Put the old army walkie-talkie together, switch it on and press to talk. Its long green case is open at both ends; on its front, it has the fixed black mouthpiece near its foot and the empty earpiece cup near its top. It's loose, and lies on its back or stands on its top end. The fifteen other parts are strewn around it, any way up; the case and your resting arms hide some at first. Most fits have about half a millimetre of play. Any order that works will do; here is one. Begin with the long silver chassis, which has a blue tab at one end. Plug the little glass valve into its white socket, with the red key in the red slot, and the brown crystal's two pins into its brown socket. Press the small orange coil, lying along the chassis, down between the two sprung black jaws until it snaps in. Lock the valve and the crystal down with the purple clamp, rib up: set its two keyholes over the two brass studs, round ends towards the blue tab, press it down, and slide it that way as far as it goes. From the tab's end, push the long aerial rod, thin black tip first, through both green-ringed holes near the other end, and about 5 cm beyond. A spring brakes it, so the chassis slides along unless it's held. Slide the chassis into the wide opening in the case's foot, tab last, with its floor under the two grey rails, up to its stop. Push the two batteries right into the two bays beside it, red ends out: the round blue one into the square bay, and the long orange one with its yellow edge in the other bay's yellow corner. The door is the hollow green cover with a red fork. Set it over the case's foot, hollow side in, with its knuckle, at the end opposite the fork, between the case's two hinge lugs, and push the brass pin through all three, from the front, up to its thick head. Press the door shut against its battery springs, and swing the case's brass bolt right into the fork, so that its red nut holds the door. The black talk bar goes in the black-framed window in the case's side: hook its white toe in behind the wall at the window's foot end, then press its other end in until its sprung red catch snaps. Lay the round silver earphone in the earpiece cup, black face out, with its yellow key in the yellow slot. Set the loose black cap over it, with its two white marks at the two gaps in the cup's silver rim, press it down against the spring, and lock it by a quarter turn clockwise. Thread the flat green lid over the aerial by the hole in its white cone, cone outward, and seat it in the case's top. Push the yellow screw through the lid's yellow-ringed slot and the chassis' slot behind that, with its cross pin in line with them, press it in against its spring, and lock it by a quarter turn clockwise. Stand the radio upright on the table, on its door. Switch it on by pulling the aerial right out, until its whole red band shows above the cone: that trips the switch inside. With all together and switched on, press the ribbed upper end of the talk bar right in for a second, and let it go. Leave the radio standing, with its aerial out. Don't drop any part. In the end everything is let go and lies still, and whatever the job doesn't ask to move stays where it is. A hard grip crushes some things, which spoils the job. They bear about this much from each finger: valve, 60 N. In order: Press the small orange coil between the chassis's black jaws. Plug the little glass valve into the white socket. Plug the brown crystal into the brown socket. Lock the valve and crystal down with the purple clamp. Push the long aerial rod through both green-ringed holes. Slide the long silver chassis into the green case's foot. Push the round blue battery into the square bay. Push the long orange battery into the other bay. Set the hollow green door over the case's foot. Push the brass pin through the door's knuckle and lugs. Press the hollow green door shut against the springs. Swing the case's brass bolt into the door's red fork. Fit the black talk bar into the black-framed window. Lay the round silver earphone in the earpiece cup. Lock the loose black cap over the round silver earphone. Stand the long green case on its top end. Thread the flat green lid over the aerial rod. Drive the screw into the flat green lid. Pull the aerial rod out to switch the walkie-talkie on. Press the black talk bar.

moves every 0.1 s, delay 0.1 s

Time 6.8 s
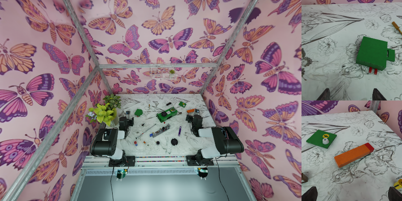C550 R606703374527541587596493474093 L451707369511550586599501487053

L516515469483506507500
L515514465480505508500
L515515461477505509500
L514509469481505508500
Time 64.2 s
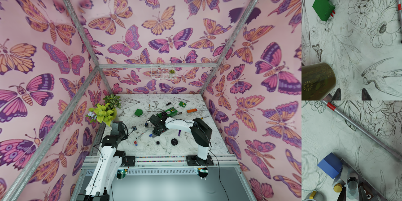C550 R508713336475597507527500596027 L448687330504580559535555424027

R501499498
R505482497
R510465496
R515446494500500500521
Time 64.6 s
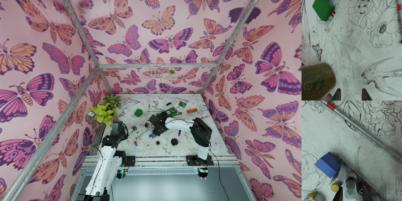C550 R510713335476597506527501596027 L448687330504580559535555424027

R517428495501500501521
R521425498503502503512
R528433498503503502500
R536453501504506501500
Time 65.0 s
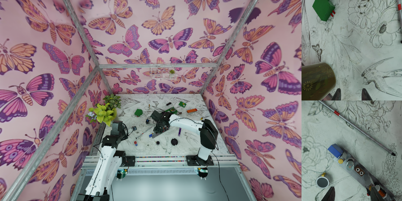C550 R513694336473596509529499596047 L448687330504580559535555424027

R539466505505509501500
R540481513508513504500
R543494518510516505500
R541501524512518507500
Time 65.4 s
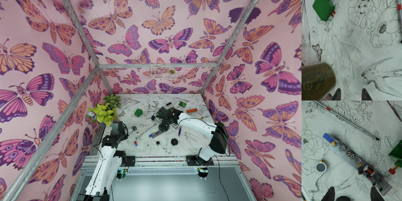C550 R525690338471595514539498592047 L448687330504580559535555424027

R535501530515519509500
R520494526514514508500
R518492528515515509500
R521493531516516510500
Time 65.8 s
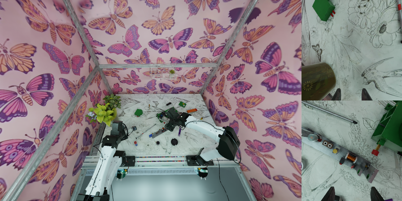C550 R535694344470592527553493584047 L448687330504580559535555424027

R520493525513514508500
R523493527514516508500
R522492530517516510500
R519493524514513508500
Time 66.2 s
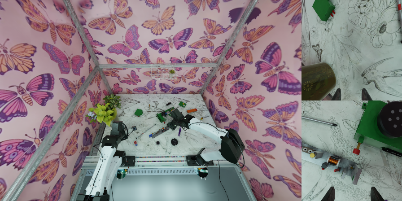C550 R543698350469587538565490575047 L448687330504580559535555424027

R523492528515516508500
R522490532517517510500
R520491526515514508500
R523491528516516508500
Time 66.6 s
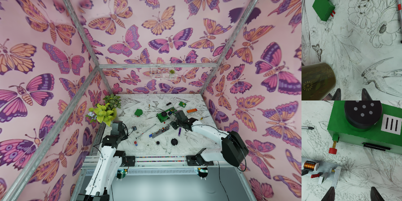C550 R552702355472582549577489563047 L448687330504580559535555424027

R523489532517517509500
R520488527515514508500
R524489530516516508500
R525489532518517509500
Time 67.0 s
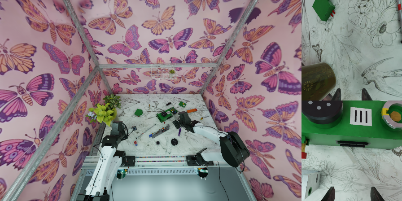C550 R558704361474576559585489552047 L448687330504580559535555424027

R522491527515514508500
R524493528515516508500
R525493532516517508500
R521493527514514507500
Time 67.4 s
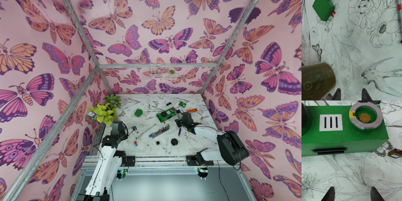C550 R566707367479569570592491538047 L448687330504580559535555424027

R523492527515515506500
R521489527516514507500
R523490527515515507500
R518488521513512505500
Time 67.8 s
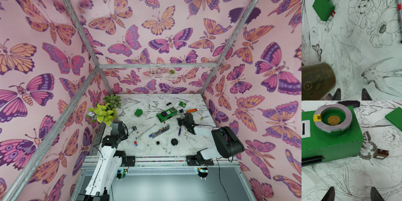C550 R574711372485563576597493525047 L448687330504580559535555424027

R514485519513510504500
R513485518512510504500
R515489516510510503500
R515491514509509503500
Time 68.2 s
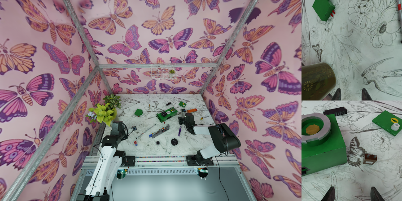C550 R577711376488557581598495517047 L448687330504580559535555424027

R513490512509508503500
R513490511508508502500
R512490511508508502500
R512490511508508502500
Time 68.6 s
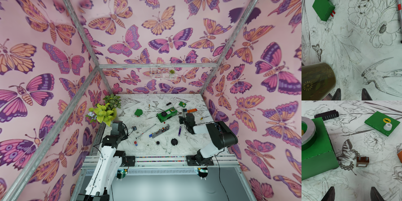C550 R579712378491555583599497513047 L448687330504580559535555424027

R511490509507507502500
R508489507506506501500
R506488506506505500500
R505489505505504500500
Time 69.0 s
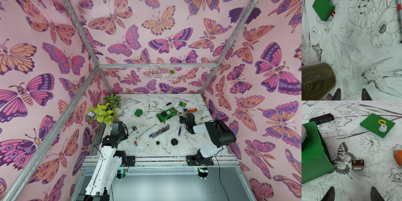C550 R581712379493553585600498510047 L448687330504580559535555424027

R505490504505504500500
R505490504504503500500
R504492503504503500500
R503493502503502500500
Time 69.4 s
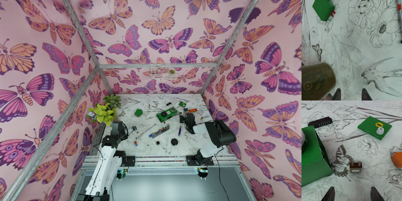C550 R581711380494551586600498508047 L448687330504580559535555424027

R502494501
R501496501
R500497500
R500497500
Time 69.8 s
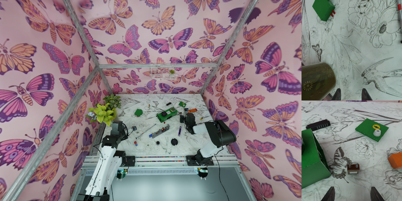C550 R582710380496550587600498506047 L448687330504580559535555424027

R500497500
R499497500
R500499500
R500500500
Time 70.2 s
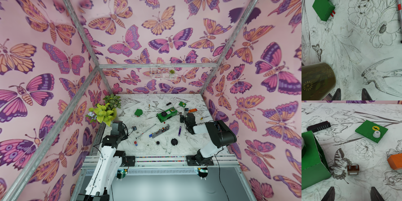C550 R582709380496549587600498506047 L448687330504580559535555424027

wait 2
R499506509499498500500
R499510516500496499500
R499510517500496499500
R496510518500495499500
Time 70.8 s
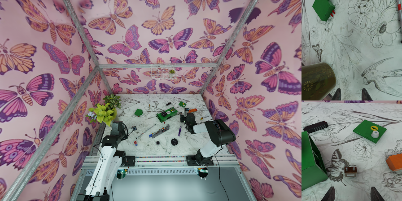C550 R583712383496550587600498506047 L448687330504580559535555424027

R494506518501495499500
R494505519502495499500
R495505515501496499500
R496506512501496499500
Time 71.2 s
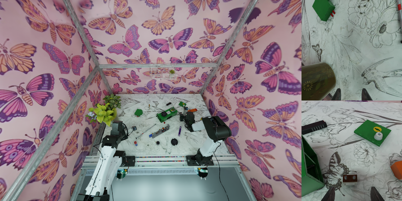C550 R583713386495550587600497508047 L448687330504580559535555424027

R496505512501497500500
R496506513
R495507513
R495506511
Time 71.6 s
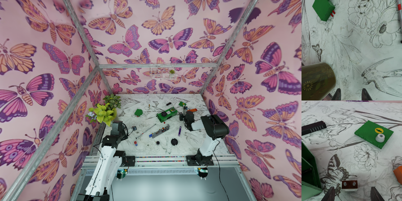C550 R583714389494549587600497508047 L448687330504580559535555424027

R496505508
R496504506
R496503505
R496503505
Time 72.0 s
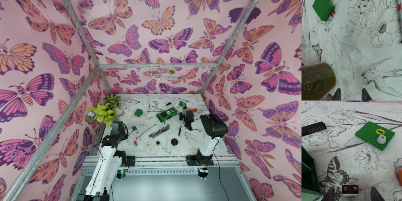C550 R583715390494549587600498508048 L448687330504580559535555424027

R497503505
R497503504
R498502502
hold
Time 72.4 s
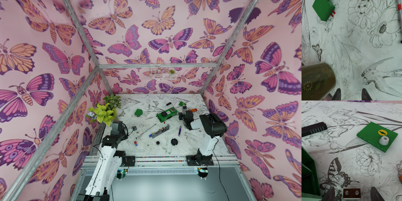C550 R582716391492549587599497510048 L448687330504580559535555424027

hold
hold
hold
R500500500500500500460
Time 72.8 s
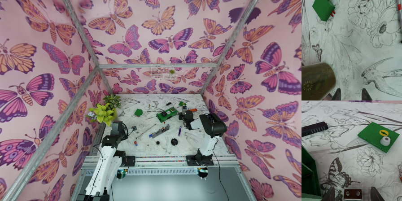C550 R582716391492549587599497511048 L448687330504580559535555424027

R500500500499500500460
R500500500499500500472
R500501500499500500479
R501502499499500500479
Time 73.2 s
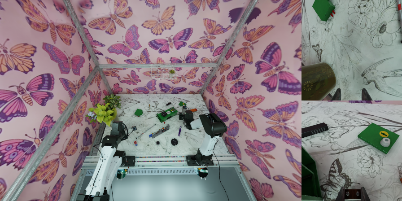C550 R582715392492548587599497511021 L448687330504580559535555424027

R501502498499500499479
R500502498
R500502498
R500501499
hold
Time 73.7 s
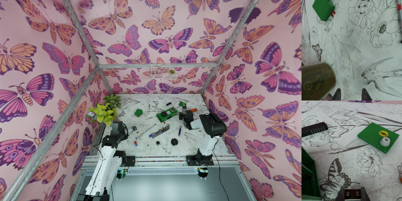C550 R582716391492549587599497511021 L448687330504580559535555424027

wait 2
R499486494 L507498504498498494500
R499472489 L515496507497496488500
R500467487 L518494509497496487500
R500461483500501501490 L521489512498494484500
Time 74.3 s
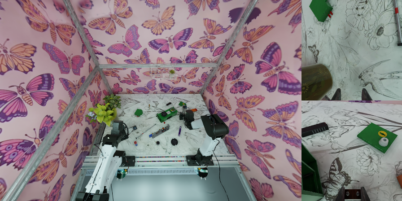C550 R582709390492548587599497511022 L450689330507583556539549422027

R499467477496501502490 L523485515499492482500
R499479476494501502490 L520485515499492483500
R494481475491502504490 L523485516499491480500
R490485474488503507490 L525484517498490478500
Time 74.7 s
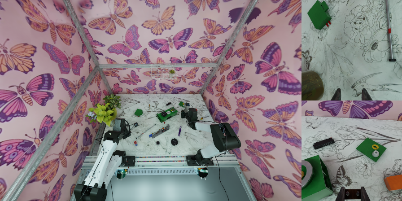C550 R582697386491548588599498511022 L455687333516583553551539423027

R484486477484504511490 L530483518498490476500
R480483484483505514490 L531481520498489475500
R477488489481506517490 L532481520498489474500
R475496488478507518490 L531480521497488473500
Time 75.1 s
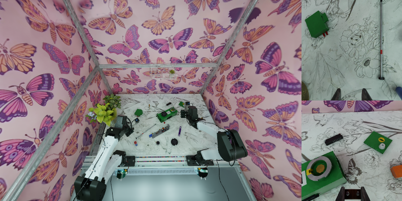C550 R576691382488558581599510508022 L463685337528581551565523427027

R474499486476507519490 L532479521497488473500
R472501486475507520490 L532478521498488473500
R472503486475507520490 L533477521498489473500
R472504485474507520490 L532477521498489473500
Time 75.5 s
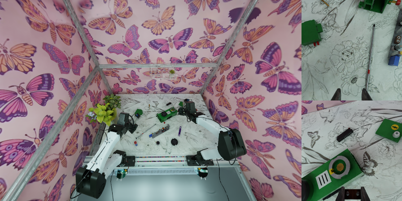C550 R568688381481570569596528498022 L471683341541577549575502434027

R471502485475507520490 L532477522498489473500
R470499486475507520490 L532477522497489473500
R469498485475506520490 L532477522497489473500
R469497485476506520490 L531478522497488473500
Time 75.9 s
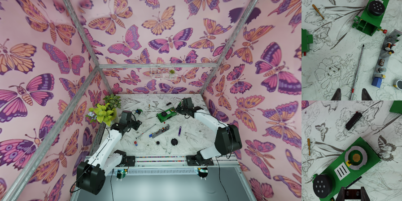C550 R560687380471578555589543485022 L480680346552569551580481443027

R469497485475506520490 L531479522497488473500
R468497484475506519490 L530481521497488473500
R467496485475506520490 L529484521496489474500
R467495485476505520490 L529483521496488474500
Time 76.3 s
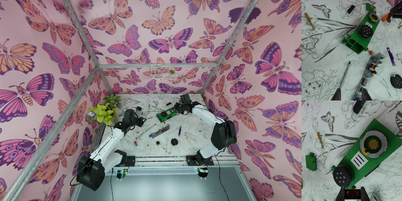C550 R552685378461582542580553471021 L487677350560559554579462452027

R467494485476505520490 L529481522496488474500
R467492486476505520490 L528480522497488473500
R467491486475505520490 L526480523497487474500
R467491486475505520490 L525480523497486474500
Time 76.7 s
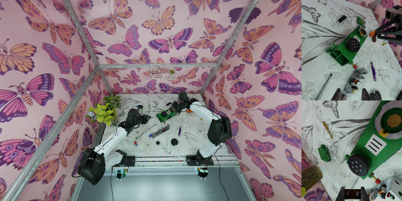C550 R543683376446580527566560454021 L498675355568547556571439465027

R467491486475505520490 L525479524498486474500
R466490485475505520490 L524479524498486474500
R465489486475505520490 L514482520500488480500
R465487487475505520490 L506484515501491486500
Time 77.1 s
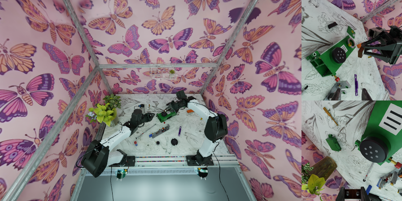C550 R534681374434573515551559438021 L506672359571535561559423475027

R467487488477505519490 L500486511503494492500
R471488490480504518490 L499490508503496495500
R474488493483503516490 L499494506503497497500
R481491495488502512490 L499496505502497498500
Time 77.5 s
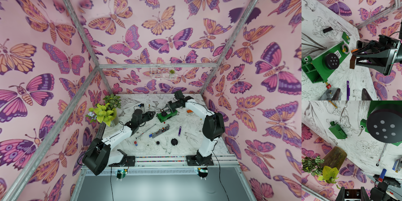C550 R526679372423564506539553425021 L506670360571530564555420477027

R483494495489501510490 L499498504
R485494495490501509490 L499500503
R484495494490500509490
R484497494490500508490
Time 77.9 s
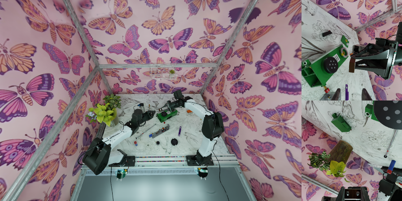C550 R523677372419559504533551420021 L506669361570529566555419477027

R484498494490500508490
R486499494490500508490
R489500494492500506490
R492502493493499504490
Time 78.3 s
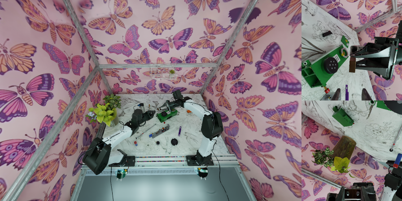C550 R520675372416554503528548417021 L506669362570528566555420477027

R494503493495499503490
R495504493495498502490
R495504493496498502490
R495504493496498502490
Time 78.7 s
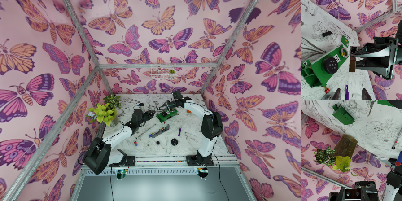C550 R520675372415553502527547416021 L506669362570528566555420477027

R496504494497498501490
R498503496
R499502499
hold
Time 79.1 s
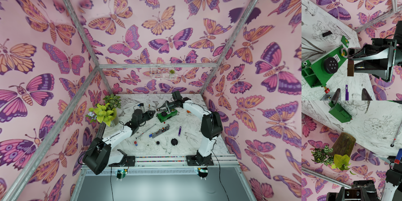C550 R518676371414552499528545415022 L506669362570528566555420477027

hold
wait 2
L506503506500500502500
L511505512500499503500
L512503512
